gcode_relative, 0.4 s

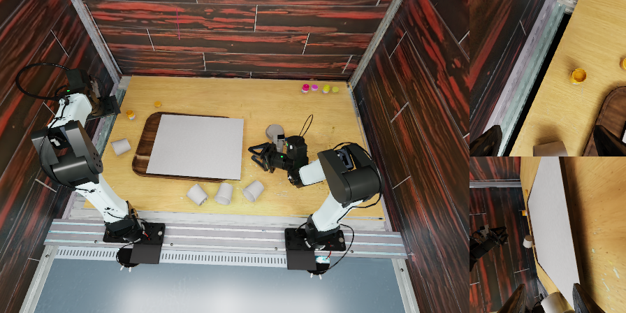R 294 -93 83, 43 83 -34, -17 -30 -94, 45. L 416 478 151, 51 22 -83, 39 -92 0, 87. Camera -190 -31 886, 50 1 -86, 3 -100 1

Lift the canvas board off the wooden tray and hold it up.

T1 G91 G1 X6.0 Y14.9 Z-34.2 A-0.1 B-0.2 C0.2 S44.4
T2 G91 G1 X0.0 Y0.0 Z0.0 A0.0 B0.0 C0.0 S88.1
